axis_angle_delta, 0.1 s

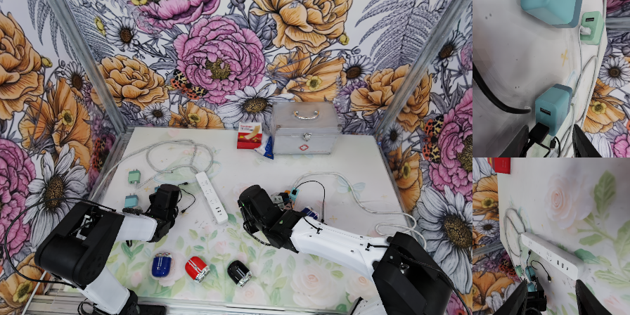R 307 -7 120, 63 36 -69, -60 -33 -73, 49. L 369 292 36, 73 35 -58, 54 23 81, 42. Camera -72 -7 836, 62 4 -78, 6 -100 -1

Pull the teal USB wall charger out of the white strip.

right position: 0.0 0.0 0.0; rotation: 0.78 -0.63 0.03 0.1; gripper: 5.0
left position: -2.1 -1.0 2.6; rotation: 0.76 0.31 -0.57 5.9; gripper: 5.3
